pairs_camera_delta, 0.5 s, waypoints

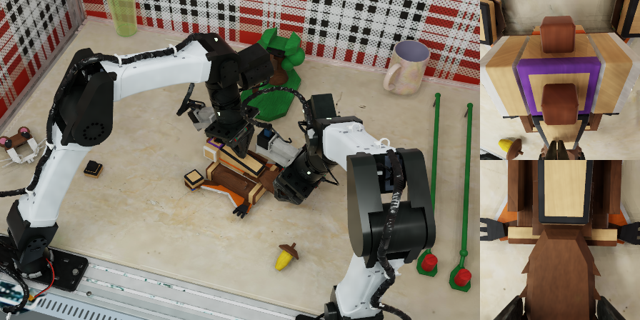R 97 54 1104, -35 40 85, 56 -63 53, 60. L 3 -15 1119, 21 73 64, 59 -62 52, 3. Camera 952, 0 -64 -77

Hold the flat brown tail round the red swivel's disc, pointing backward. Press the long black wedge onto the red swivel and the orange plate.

R: position x=+0 y=+0 z=-1 grip=+19 | L: position x=-2 y=-9 z=-10 grip=+42
